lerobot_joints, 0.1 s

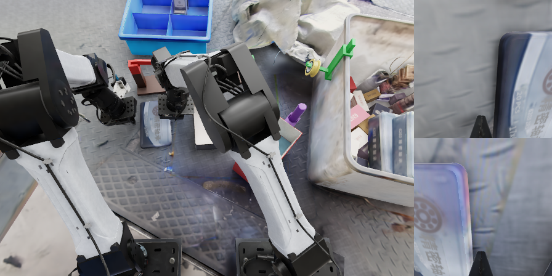R joints 31 145 103 -43 -10 25, 394 109 21, -2 20 -98, 11 -97 -20, 0. L joints 16 133 80 -38 12 10, 383 241 21, 3 -20 -98, 11 -97 21, 0. Camera 56 4 659, 39 0 -92, -1 -100 0
{"right_j1.pos": 31.0, "right_j2.pos": 145.1, "right_j3.pos": 102.6, "right_j4.pos": -42.7, "right_j5.pos": -10.4, "right_j6.pos": 24.9, "right_grip.pos": 0, "left_j1.pos": 16.0, "left_j2.pos": 133.3, "left_j3.pos": 79.8, "left_j4.pos": -38.1, "left_j5.pos": 12.1, "left_j6.pos": 9.7, "left_grip.pos": 0}

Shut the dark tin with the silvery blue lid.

{"right_j1.pos": 31.1, "right_j2.pos": 145.6, "right_j3.pos": 101.7, "right_j4.pos": -40.9, "right_j5.pos": -10.2, "right_j6.pos": 25.2, "right_grip.pos": 0, "left_j1.pos": 15.9, "left_j2.pos": 133.9, "left_j3.pos": 78.7, "left_j4.pos": -36.6, "left_j5.pos": 12.6, "left_j6.pos": 9.6, "left_grip.pos": 0}
